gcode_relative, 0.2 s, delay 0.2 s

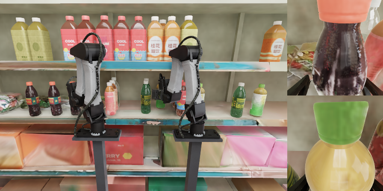R 382 -96 106, 98 3 -17, 3 -100 -1, 86. L 269 337 105, 97 -15 -17, -15 -99 2, 86. Camera -654 8 391, 96 1 -28, 1 -100 0

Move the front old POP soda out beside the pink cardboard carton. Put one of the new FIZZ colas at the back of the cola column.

T1 G91 G1 X0.0 Y0.0 Z0.0 A0.0 B0.0 C0.0 S85.9
T2 G91 G1 X0.0 Y0.0 Z0.0 A0.0 B0.0 C0.0 S86.0
